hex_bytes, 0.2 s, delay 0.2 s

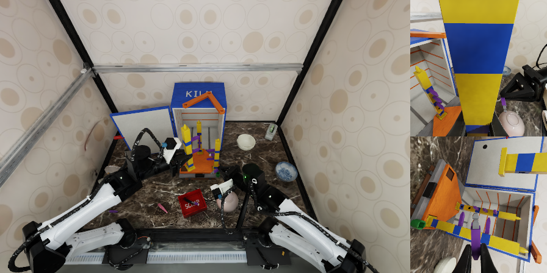R 68 672 373, -64 38 67, -26 -93 27, 9. L -69 565 381, 84 16 52, 52 1 -85, 22. Camera 907, 0 77 64, 100 0 0

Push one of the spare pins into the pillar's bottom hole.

81C7F387178D81A807FFF800800800800800800FFF
